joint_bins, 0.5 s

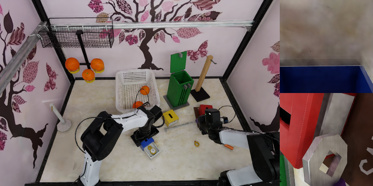R joints 7 84 27 14 9 83, 349 -284 51, 73 -6 -68, -68 -22 -70, 24. L joints -45 113 75 -51 2 -80, 247 48 29, 0 -2 -100, 57 -82 2, 93. Camera -139 77 873, 65 -1 -76, -2 -100 -1

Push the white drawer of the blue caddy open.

128 128 128 128 128 128 0 122 116 155 83 125 118 236
